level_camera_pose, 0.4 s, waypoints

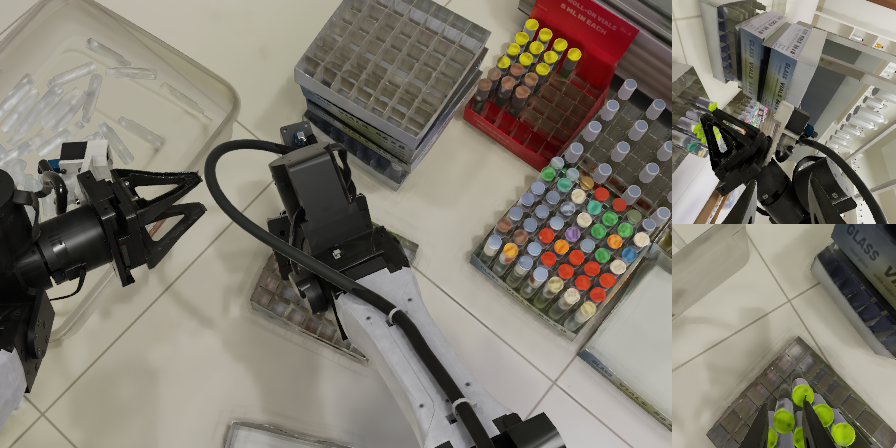R -28 876 315, -17 85 50, 96 2 29, 22. L -139 760 299, 85 19 49, 0 -93 36, 35. Camera 970, 0 94 34, 100 0 0
R493719329483585550596502529022 L465690325585519549500407536035

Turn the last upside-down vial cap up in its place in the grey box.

R501710327483583552595501531020 L465690325585519549500407536036
